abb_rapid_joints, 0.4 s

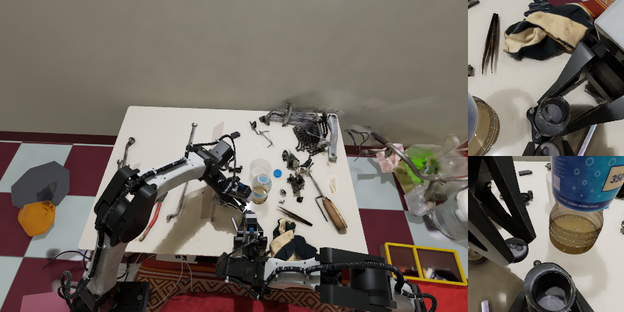R joints 81 132 70 -1 71 61, 224 -7 24, 96 -1 -29, 0 -100 2, 35. L joints -39 131 96 -51 53 81, 258 19 61, -47 -64 -60, -83 55 7, 20. Camera 20 47 823, 49 0 -87, 1 -100 1
T_ROB_R: MoveAbsJ [81.1,132.3,70.2,-1.3,71.2,61.0], vmax, fine, tool0;
T_ROB_R: g_MoveTo 34.7;
T_ROB_L: MoveAbsJ [-38.8,131.4,95.8,-51.0,53.0,80.7], vmax, fine, tool0;
T_ROB_L: g_MoveTo 20.0;

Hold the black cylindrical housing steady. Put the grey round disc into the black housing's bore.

T_ROB_R: g_MoveTo 30.8;
T_ROB_L: MoveAbsJ [-41.6,129.7,93.7,-46.1,55.0,79.5], vmax, fine, tool0;
T_ROB_L: g_MoveTo 17.0;
